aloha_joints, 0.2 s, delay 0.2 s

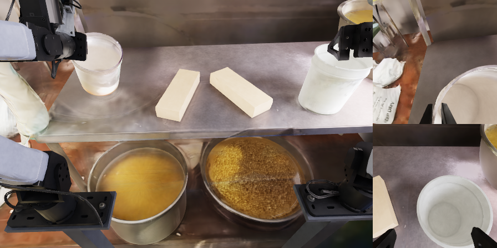R joints -20 43 44 -35 -16 -12, 270 -354 225, 83 0 -56, 0 -100 0, 92. L joints 0 68 39 5 -11 9, 385 345 195, 89 20 -42, 11 -97 -23, 11. Camera -210 40 471, 70 0 -71, -3 -100 -2
[-0.003, 1.195, 0.688, 0.079, -0.194, 0.150, 0.12, -0.353, 0.756, 0.761, -0.610, -0.278, -0.212, 1.00]

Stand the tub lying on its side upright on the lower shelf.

[0.028, 1.312, 0.845, -0.198, -0.218, -0.196, 0.06, -0.353, 0.756, 0.761, -0.610, -0.278, -0.212, 1.00]
